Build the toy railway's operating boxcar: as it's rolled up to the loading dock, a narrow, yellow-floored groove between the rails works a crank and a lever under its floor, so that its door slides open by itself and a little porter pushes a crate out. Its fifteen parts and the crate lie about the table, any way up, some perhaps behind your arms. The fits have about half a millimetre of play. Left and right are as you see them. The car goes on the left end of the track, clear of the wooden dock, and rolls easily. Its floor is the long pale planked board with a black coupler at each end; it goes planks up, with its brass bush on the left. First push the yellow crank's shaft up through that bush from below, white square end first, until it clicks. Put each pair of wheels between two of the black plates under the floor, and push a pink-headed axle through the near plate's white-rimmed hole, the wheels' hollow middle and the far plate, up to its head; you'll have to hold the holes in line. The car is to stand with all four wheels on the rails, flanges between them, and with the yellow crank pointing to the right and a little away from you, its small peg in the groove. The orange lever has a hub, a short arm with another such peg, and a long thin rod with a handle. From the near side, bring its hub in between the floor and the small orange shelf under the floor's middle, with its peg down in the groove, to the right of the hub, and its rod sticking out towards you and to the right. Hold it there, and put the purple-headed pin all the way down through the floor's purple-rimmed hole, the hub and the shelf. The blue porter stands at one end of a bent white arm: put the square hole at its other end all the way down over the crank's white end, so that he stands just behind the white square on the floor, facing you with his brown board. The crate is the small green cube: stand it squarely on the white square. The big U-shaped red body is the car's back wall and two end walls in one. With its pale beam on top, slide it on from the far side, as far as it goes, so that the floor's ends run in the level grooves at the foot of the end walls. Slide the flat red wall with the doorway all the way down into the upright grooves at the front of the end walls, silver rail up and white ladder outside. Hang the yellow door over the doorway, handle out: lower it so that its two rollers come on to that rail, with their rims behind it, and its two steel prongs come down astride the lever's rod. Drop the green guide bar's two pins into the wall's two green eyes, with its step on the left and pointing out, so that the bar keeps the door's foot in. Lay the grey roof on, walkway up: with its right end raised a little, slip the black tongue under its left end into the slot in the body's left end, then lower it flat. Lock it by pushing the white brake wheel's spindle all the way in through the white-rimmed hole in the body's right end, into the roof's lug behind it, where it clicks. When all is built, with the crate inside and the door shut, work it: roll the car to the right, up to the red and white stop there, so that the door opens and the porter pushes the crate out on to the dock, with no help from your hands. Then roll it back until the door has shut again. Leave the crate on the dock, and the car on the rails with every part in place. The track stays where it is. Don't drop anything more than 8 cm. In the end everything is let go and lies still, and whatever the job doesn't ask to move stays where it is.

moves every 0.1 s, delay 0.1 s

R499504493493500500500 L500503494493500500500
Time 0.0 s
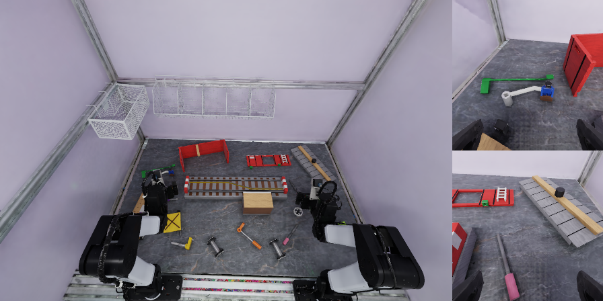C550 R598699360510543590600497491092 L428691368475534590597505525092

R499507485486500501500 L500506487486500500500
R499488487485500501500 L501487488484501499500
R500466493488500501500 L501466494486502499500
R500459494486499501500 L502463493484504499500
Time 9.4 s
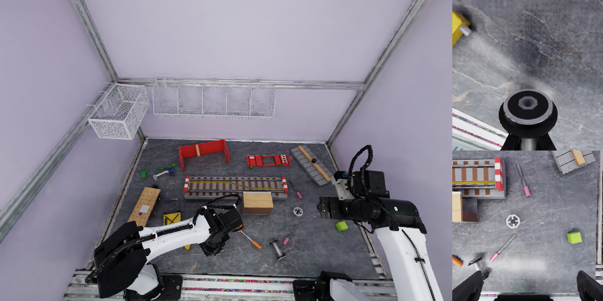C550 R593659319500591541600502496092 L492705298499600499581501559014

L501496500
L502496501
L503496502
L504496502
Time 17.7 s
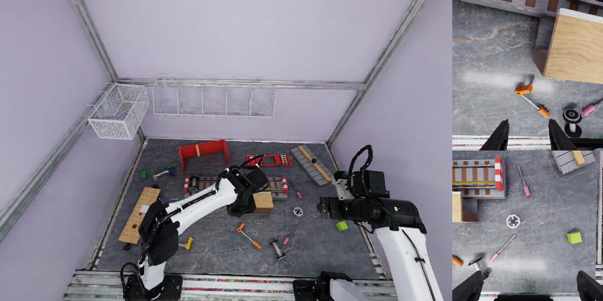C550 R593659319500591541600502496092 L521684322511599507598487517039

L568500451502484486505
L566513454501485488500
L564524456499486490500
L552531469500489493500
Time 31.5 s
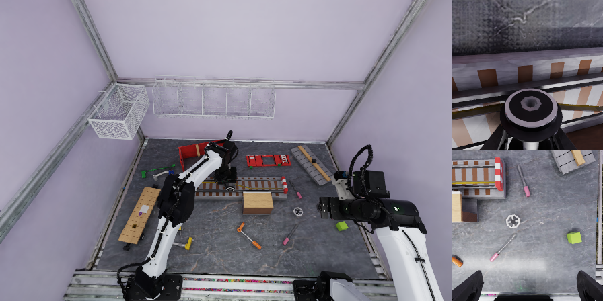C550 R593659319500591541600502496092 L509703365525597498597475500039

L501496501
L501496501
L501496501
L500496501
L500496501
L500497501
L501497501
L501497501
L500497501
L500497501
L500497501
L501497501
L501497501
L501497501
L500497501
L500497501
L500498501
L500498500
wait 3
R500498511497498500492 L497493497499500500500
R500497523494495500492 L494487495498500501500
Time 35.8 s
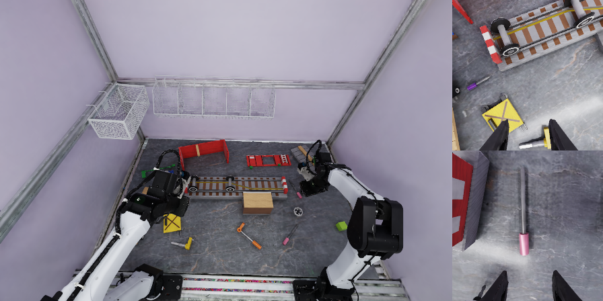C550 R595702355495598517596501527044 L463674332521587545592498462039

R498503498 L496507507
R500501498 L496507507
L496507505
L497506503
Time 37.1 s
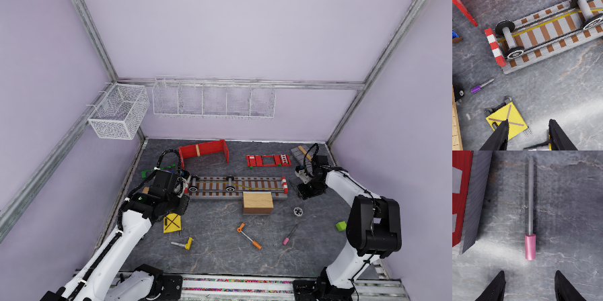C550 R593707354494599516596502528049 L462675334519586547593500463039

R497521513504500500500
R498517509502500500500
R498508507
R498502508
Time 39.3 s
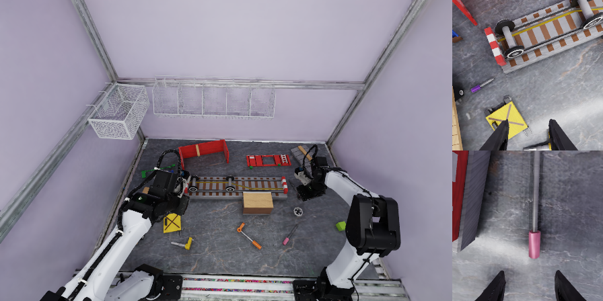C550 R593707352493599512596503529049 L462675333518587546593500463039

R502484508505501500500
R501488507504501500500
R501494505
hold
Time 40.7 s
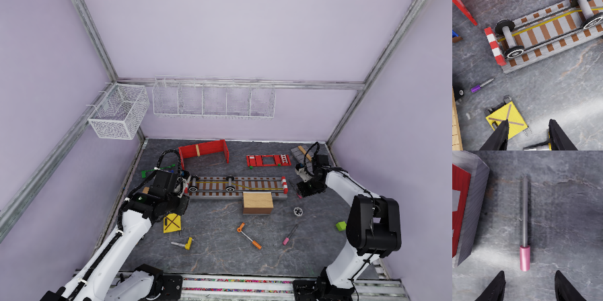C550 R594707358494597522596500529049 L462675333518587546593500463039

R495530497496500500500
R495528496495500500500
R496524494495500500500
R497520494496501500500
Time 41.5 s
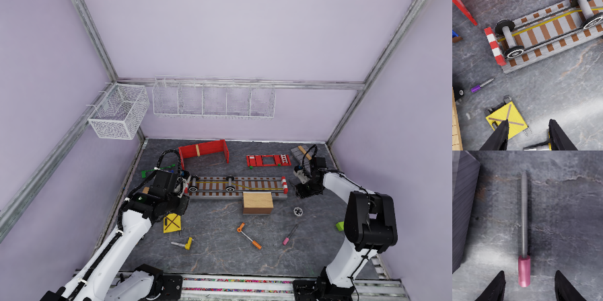C550 R594711359493598521596501528049 L462675333518587546593500463039

R497515493496500500500
R498510495
R499504499
hold
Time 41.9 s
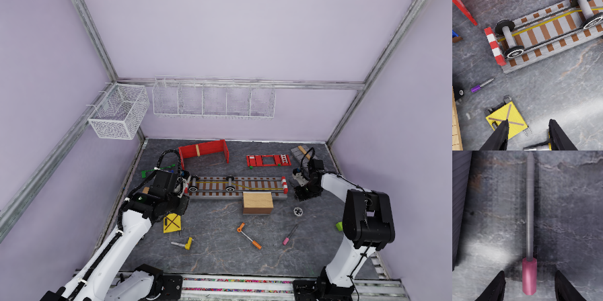C550 R593715357493598517596502528049 L462675333518587546593500463039

hold
R500500501501500500460
R500500501501500500460
R500501500500500500471
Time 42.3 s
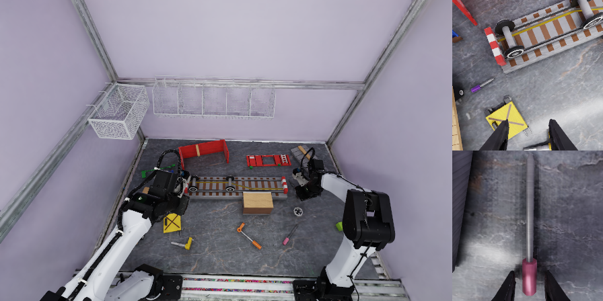C550 R593715357493598518596502528021 L462675333518587546593500463039

R501500499500500499488
R501500500500500499489
R501500499500500499489
R501489495498500499490
R501477491496500500490
R501471495498500500490
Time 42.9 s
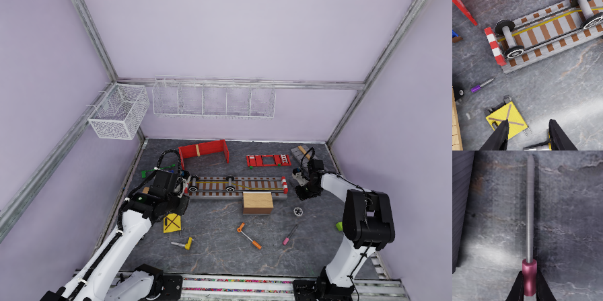C550 R593715357492598517596502528012 L462675333518587546593500463039

R501467501501500500490
R501470504503500500490
R501473507505500500490
R501478506504500500490
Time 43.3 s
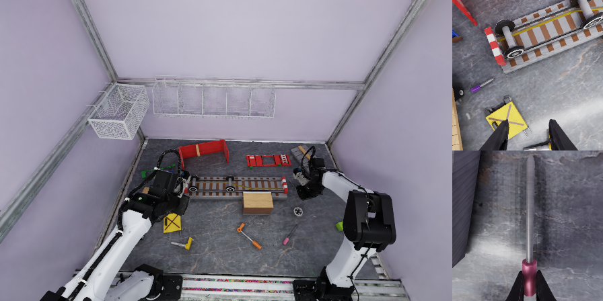C550 R593712355492599513596504528013 L462675333518587546593500463039

R501480506504500500490
R501480507504500500490
R501480507505500500490
R501482507505500500490
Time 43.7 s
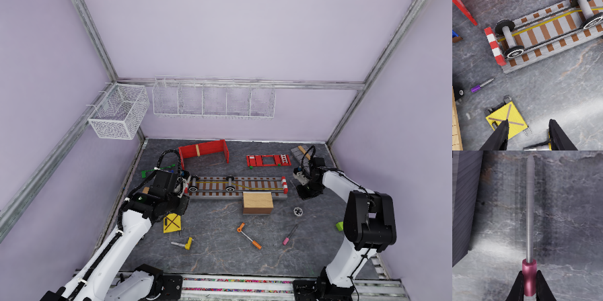C550 R593710355492599514596504528013 L462675333518587546593500463039

R500488504503500500490
R500495502
hold
R500503499
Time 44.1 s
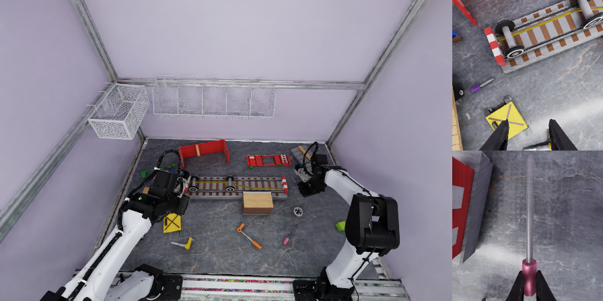C550 R593706357493598518596502528013 L462675333518587546593500463039

R500503499
R500503500
R500503500
R500503500
R500503500
R500502500
R500503500
R500503500
R500503500
R500502500
R500502500
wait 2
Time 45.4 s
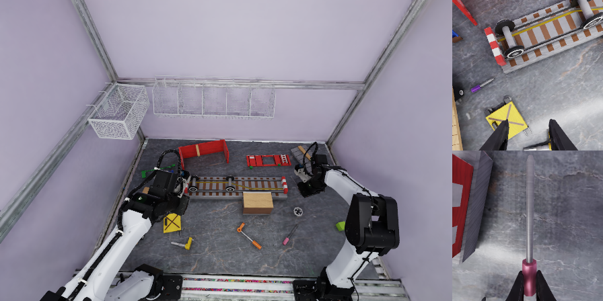C550 R593706356493598517596502528013 L462675333518587546593500463039

hold
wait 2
R499490498497500500490
R499480496493501500490
R492457506495502500490
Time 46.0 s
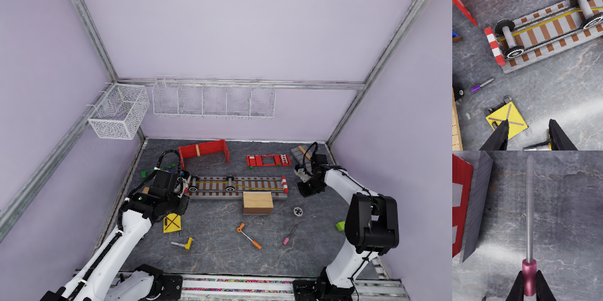C550 R593705357493598516596503528013 L462675333518587546593500463039

R484442513497503500490
R465437511499504500490
R450441505498506501490
R436457490495508501490
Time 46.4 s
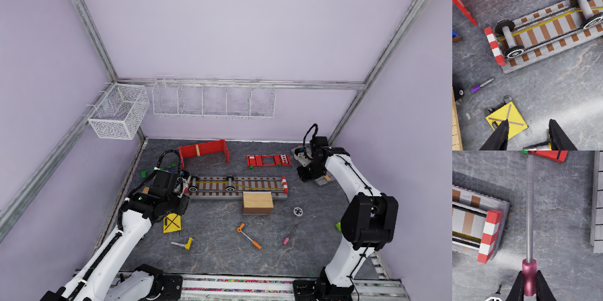C550 R584683368492597523596501527012 L462675333518587546593500463039

R430470482493510502490
R429484471492512501490
R429490468492514501490
R432496463493515500490
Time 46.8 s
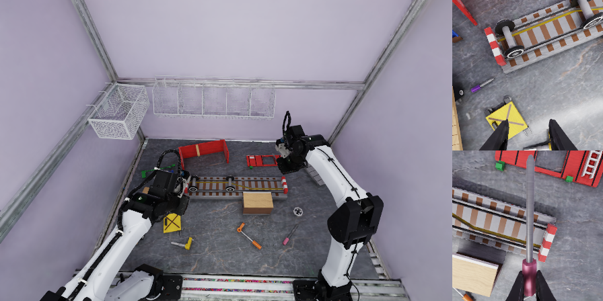C550 R560674365490597521597504525012 L462675333518587546593500463039

R433499462495516500490
R436505457496516499490
R437508455497516499490
R441512452498516499490
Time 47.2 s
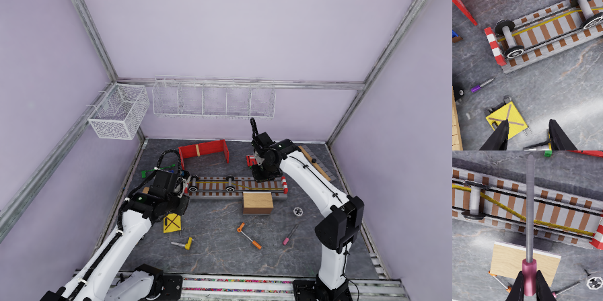C550 R531674351490598517598507517013 L462675333518587546593500463039

R444517450499516499490
R449523448500516499490
R452529446501516499490
R456537445502516499490
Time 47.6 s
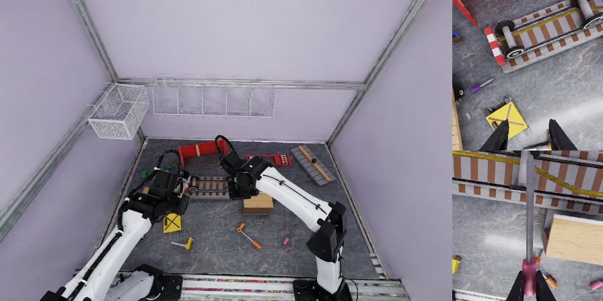C550 R509679333492598516599507510013 L462675333518587546593500463039

R458540446503516500490
R465548448504515502490
R470553451505514503490
R487557465504512501490
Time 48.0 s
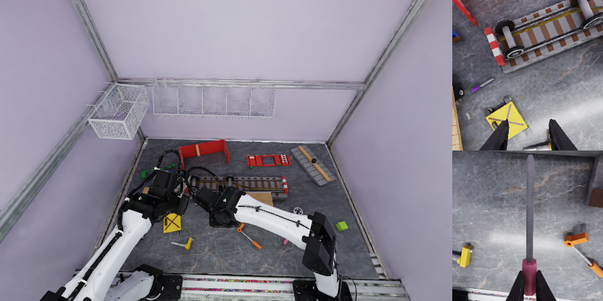C550 R496693312494599516600506502013 L462675333518587546593500463039

R497556479504510500490
R505550494504508499490
R510543503504507497490
R508529505504505497490
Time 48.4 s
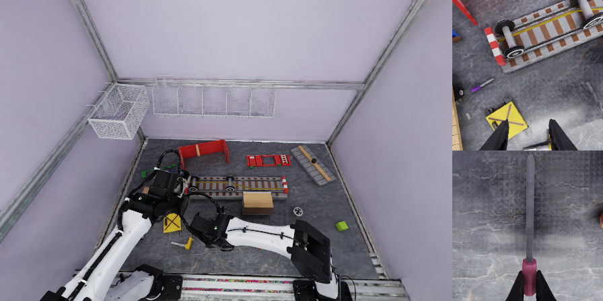C550 R495708304497599516600504498013 L462675333518587546593500463039

R507520505503503497490
R507511505503502498490
R508507504503502498490
R509505503503502497490
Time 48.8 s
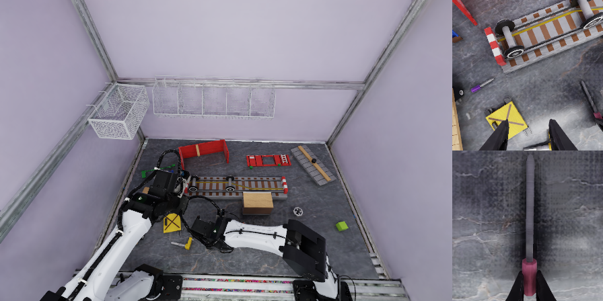C550 R495714304496599516600504496013 L462675333518587546593500463039

R510504503503502497490
R510504503502501496490
R511504503502501496490
R509503501502501497490
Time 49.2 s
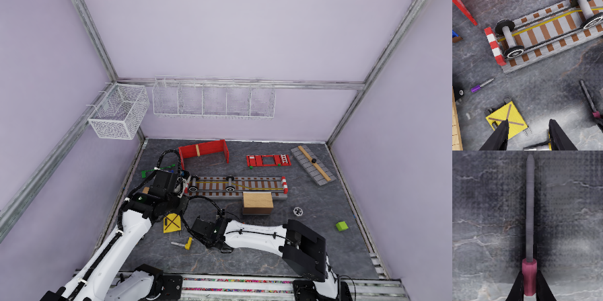C550 R495714305496598518600505495013 L462675333518587546593500463039

R508502501501501497490
R506501499
R506501499
R505501498
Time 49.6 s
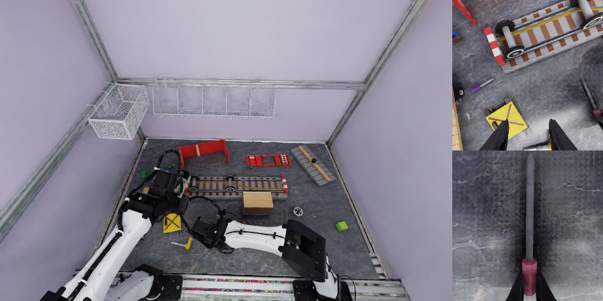C550 R496715305497598519600504495013 L462675333518587546593500463039

R505501498499500498526
R505501499499500498526
R505501499499500498520
R505501499
R504501499
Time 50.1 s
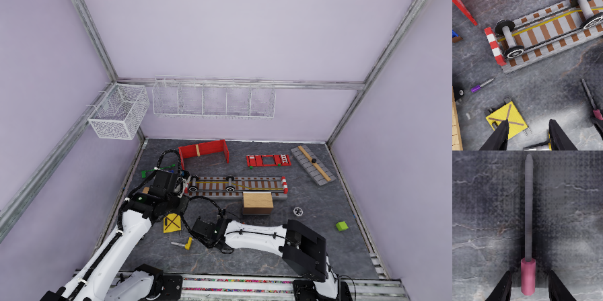C550 R496715305498598519600504495037 L462675333518587546593500463039

R504501499
R504501499
R503501499
R502501499
hold
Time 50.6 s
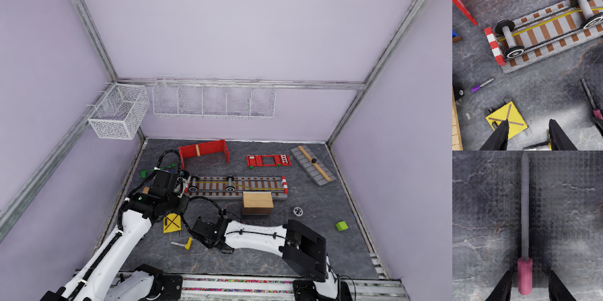C550 R497715305499598519600502495037 L462675333518587546593500463039

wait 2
R502494498 L488505503500499500507
R504487496499500499500 L476509505499499500507
R502479494 L452520504498497501518
R499470493 L438528501497498501514
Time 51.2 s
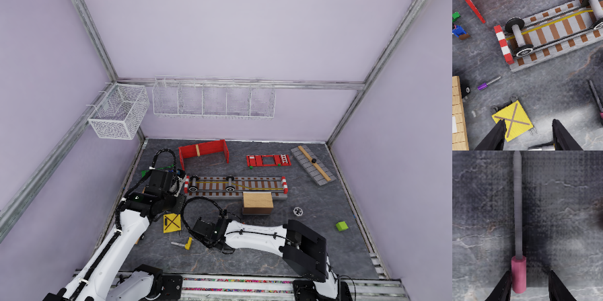C550 R499715304502598518600499494037 L455676335516587547594501467049

R499459500501499505500 L430534492497499501522
R498449509502499510500 L431533487499501500515
R512438519502497513500 L435530477502502500523
R529434527502495513500 L438528472505503499516
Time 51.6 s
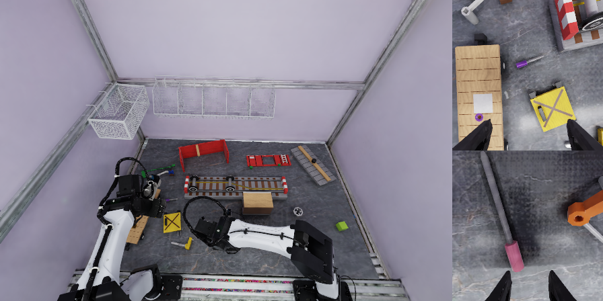C550 R505708303506599516600495494037 L429687332508590543598501480077

R547438530502493512500 L450524469506504500510
R554443528502490511500 L460521470507504500500
R556449523504487511500 L478514478507506500500
R556453522507484512500 L488510485506506500500
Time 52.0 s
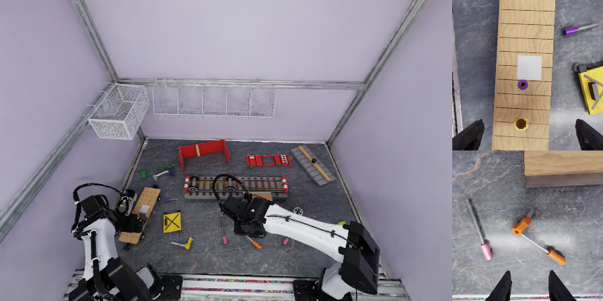C550 R524690312498599517600503494037 L409695321504589545599501488090

R557457523512482512500 L499504495505507500500
R557459527516480512500 L505502500504507499500
R553464533522477509500 L507502502503505498500
R549468539526475506500 L507502501503503497500
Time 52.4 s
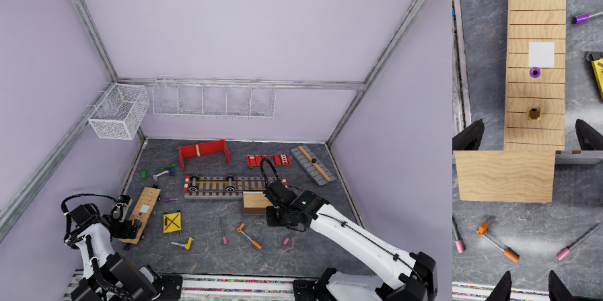C550 R550680317490597523599510501037 L405696319504588547599504485090

R538477541527475502500 L507502501503502496500
R529483543526476499500 L507502501502502496500
R514487536522479498500 L506502501502502497500
R506487531518482498500 L504501500
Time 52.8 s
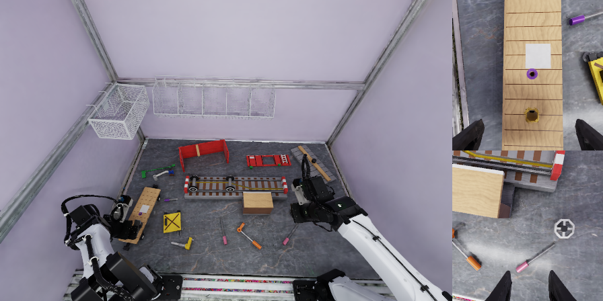C550 R569679323488593534599507516037 L406697319506587549599503483090

R496483525516486500500 L503501500
R492480523515490503500
R489479520514493504500
R489479519513495505500
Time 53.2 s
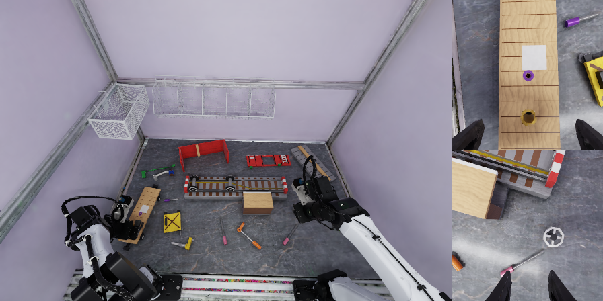C550 R572681325489593536596502526037 L407697319508586550598502482090

R489479519512496505500
R489479519512496505500
R490481517511497505500
R492483515509498504500
